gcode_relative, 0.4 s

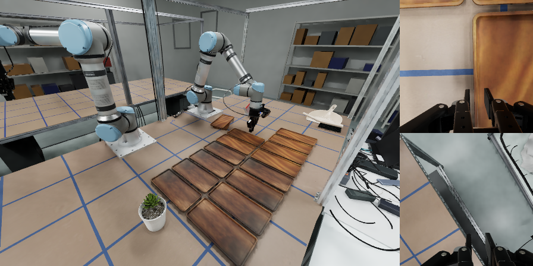R -286 -799 349, 0 -1 -100, -86 50 -1, 22. L 526 282 45, 0 0 -100, 1 -100 0, 22. Camera 958 -691 592, -61 62 -50, 72 70 0

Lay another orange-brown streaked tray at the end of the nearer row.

T1 G91 G1 X0.0 Y0.0 Z0.0 A0.0 B0.0 C0.0 S22.3
T2 G91 G1 X-28.8 Y8.2 Z15.9 A-0.2 B0.1 C-8.8 S22.2
